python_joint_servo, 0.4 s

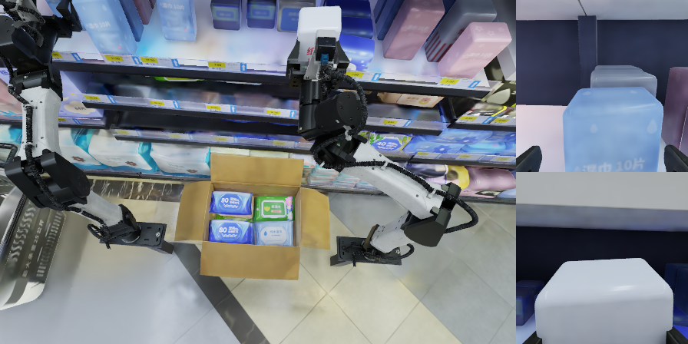R joints 60 91 94 28 56 -29, 325 -116 555, 96 0 29, -2 -100 4, 71. L joints 22 92 91 12 21 -4, 485 531 498, 98 1 19, 1 -100 0, 93. Camera -149 -21 966, 39 1 -92, 7 -100 2
right.servo_j([1.051, 1.588, 1.644, 0.485, 0.986, -0.507])
right.gripper.move(0.071)
left.servo_j([0.388, 1.599, 1.587, 0.211, 0.372, -0.075])
left.gripper.move(0.093)

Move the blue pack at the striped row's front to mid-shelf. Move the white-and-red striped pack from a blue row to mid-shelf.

right.servo_j([1.036, 1.845, 1.960, 0.448, 0.955, -0.498])
right.gripper.move(0.060)
left.servo_j([0.388, 1.599, 1.587, 0.207, 0.372, -0.075])
left.gripper.move(0.094)
